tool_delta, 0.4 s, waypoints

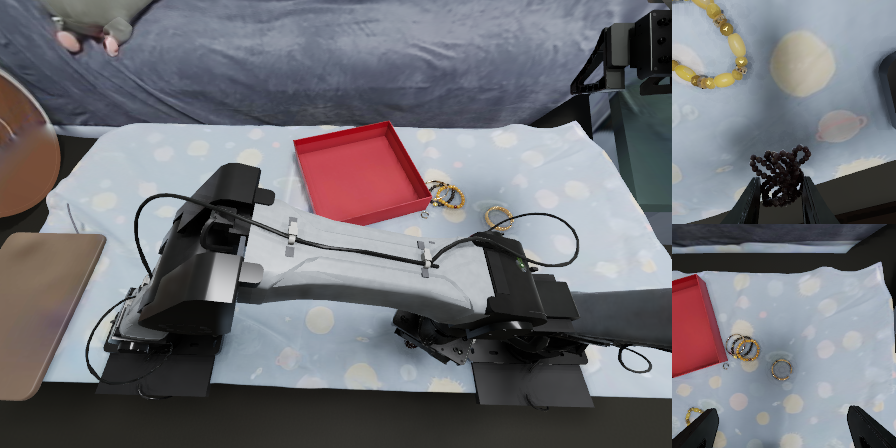R 364 237 343, 0 88 48, 100 1 0, 92. L 129 489 78, -5 100 -1, 85 4 -52, 31. Camera 548, 0 87 50, 100 0 0

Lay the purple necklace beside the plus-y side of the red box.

R500500500 L519444465497501500469
